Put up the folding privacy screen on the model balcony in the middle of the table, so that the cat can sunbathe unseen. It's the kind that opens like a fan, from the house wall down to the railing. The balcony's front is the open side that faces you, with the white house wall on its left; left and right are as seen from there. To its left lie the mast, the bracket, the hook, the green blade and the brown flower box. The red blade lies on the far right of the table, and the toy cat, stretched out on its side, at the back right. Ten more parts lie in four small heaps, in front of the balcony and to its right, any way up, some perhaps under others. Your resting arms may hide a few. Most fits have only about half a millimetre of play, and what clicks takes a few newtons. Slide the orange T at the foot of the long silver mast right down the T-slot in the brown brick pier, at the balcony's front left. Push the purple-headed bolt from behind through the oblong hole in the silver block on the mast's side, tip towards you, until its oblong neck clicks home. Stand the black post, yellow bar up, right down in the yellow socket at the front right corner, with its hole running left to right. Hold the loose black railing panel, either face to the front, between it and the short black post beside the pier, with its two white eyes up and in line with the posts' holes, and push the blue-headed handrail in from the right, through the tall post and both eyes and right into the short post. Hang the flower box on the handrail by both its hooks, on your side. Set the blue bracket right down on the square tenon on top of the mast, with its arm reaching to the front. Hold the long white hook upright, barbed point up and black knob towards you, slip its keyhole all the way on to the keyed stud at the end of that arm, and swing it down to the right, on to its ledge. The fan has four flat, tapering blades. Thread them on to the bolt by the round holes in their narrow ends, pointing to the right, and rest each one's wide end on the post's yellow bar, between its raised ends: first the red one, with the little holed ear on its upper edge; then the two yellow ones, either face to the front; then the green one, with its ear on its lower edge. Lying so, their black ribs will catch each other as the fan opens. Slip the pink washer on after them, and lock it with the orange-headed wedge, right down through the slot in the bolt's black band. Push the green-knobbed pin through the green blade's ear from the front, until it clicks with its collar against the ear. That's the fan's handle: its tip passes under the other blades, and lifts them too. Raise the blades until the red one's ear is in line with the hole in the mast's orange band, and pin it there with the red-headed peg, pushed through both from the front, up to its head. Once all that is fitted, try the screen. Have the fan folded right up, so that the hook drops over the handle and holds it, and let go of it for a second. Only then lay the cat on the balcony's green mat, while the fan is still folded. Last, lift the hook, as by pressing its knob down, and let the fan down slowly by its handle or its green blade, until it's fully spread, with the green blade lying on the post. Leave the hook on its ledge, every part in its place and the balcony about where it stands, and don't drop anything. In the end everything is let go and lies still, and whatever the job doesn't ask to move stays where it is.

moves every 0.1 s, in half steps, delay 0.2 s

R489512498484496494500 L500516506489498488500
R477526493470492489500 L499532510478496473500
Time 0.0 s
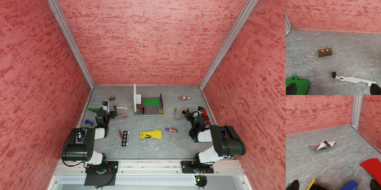C550 R602696374524521595597506475095 L435694379498528596600500502095

R465512488463488484500 L500538518472494462500
R454494489465484483500 L500534527469492457500
R450490488465480480500 L502532525469488454500
R449498485462480477500 L503532521467488453500
R448526489453478475494 L502534515464486453500
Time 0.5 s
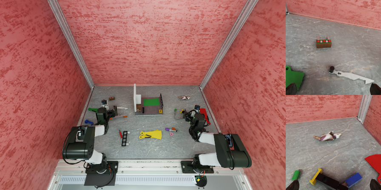C550 R595696373518532593598497482095 L435699381500541591599485507095

R447546494449476474494 L501532511464484453500
R447552497450476472492 L502530507464482456500
R447554494450474472495 L505528504464482456500
R447546488453472472493 L503526500463480457500
R450536488456472472495 L503522497465480458500
